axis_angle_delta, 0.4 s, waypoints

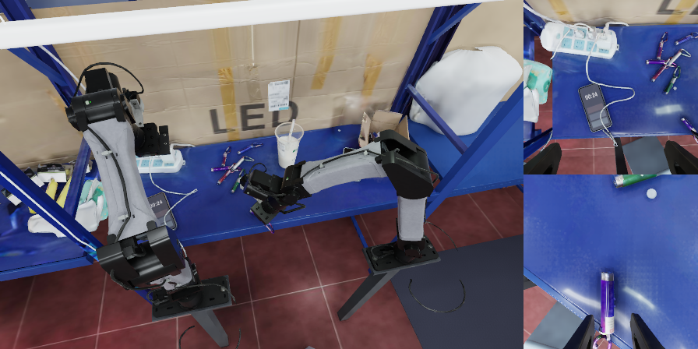R 204 74 43, 35 25 -90, 61 -79 2, 34. L 273 346 310, 49 -2 -87, -2 -100 1, 92. Camera -248 159 815, 61 -12 -79, -19 -98 -1

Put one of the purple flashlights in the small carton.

right position: 0.0 0.5 -2.6; rotation: 0.93 -0.35 -0.14 1.5; gripper: 3.5
left position: 0.0 0.0 0.0
